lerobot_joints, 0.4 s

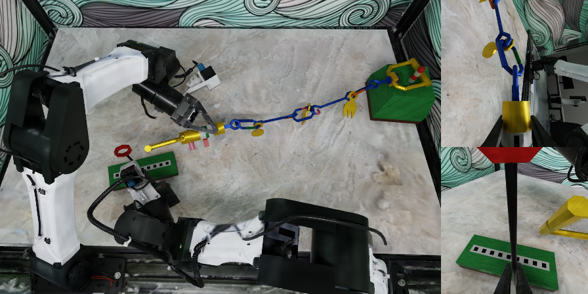R joints 81 122 65 27 50 19, 207 170 85, 84 43 -33, 48 -87 8, 5. L joints -21 129 98 -73 68 35, 312 20 125, -42 -83 -36, -48 -14 87, 28. Camera -2 -18 698, 42 3 -91, 2 -100 -2
{"right_j1.pos": 80.9, "right_j2.pos": 121.9, "right_j3.pos": 65.3, "right_j4.pos": 26.7, "right_j5.pos": 49.5, "right_j6.pos": 18.5, "right_grip.pos": 5, "left_j1.pos": -20.8, "left_j2.pos": 128.6, "left_j3.pos": 98.0, "left_j4.pos": -72.8, "left_j5.pos": 67.6, "left_j6.pos": 35.3, "left_grip.pos": 31}

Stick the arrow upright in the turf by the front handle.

{"right_j1.pos": 81.2, "right_j2.pos": 123.4, "right_j3.pos": 67.9, "right_j4.pos": 32.6, "right_j5.pos": 52.7, "right_j6.pos": 18.4, "right_grip.pos": 0, "left_j1.pos": -20.8, "left_j2.pos": 128.8, "left_j3.pos": 98.0, "left_j4.pos": -73.0, "left_j5.pos": 67.6, "left_j6.pos": 35.5, "left_grip.pos": 0}
